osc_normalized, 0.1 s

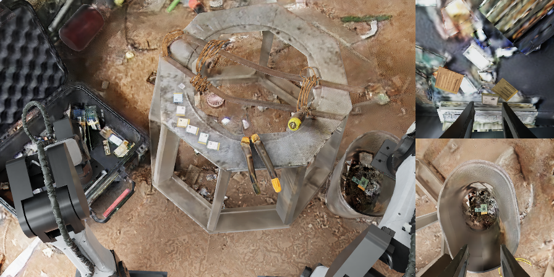R 276 -389 226, 28 -17 -95, -52 -85 0, 38. L 259 344 46, -1 15 -99, 82 -57 -9, 33. Camera -45 7 1096, 39 2 -92, 4 -100 0

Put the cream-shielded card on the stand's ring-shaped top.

[-0.001, 0.000, -0.002, 0.000, 0.007, 0.009, 0.16, 0.000, 0.000, 0.000, 0.000, 0.000, 0.000, 0.27]
